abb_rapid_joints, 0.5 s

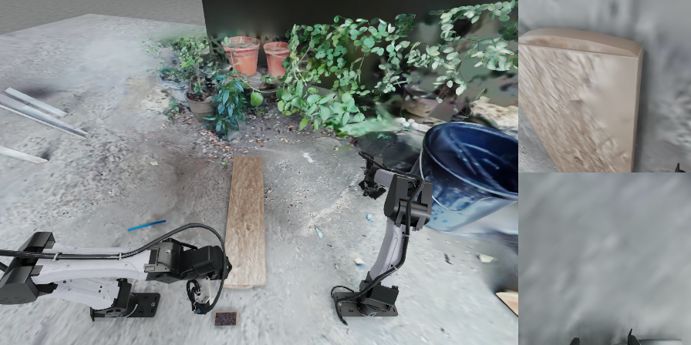R joints -16 128 90 -29 23 40, 467 -602 19, 25 -47 -85, -88 -48 1, 25. L joints -80 80 54 -41 -11 103, 88 95 107, 26 -34 -90, 5 94 -34, 80. Camera -125 -29 823, 67 -1 -74, 0 -100 2
T_ROB_R: MoveAbsJ [-16.3,128.5,90.0,-28.8,22.6,40.3], vmax, fine, tool0;
T_ROB_R: g_MoveTo 25.1;
T_ROB_L: MoveAbsJ [-79.9,80.4,53.7,-41.0,-11.1,102.5], vmax, fine, tool0;
T_ROB_L: g_MoveTo 80.0;

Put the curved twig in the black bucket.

T_ROB_R: MoveAbsJ [-14.8,125.7,86.0,-30.7,20.2,41.8], vmax, fine, tool0;
T_ROB_R: g_MoveTo 24.8;
T_ROB_L: MoveAbsJ [-68.8,73.1,45.0,-31.0,4.7,105.2], vmax, fine, tool0;
T_ROB_L: g_MoveTo 79.6;
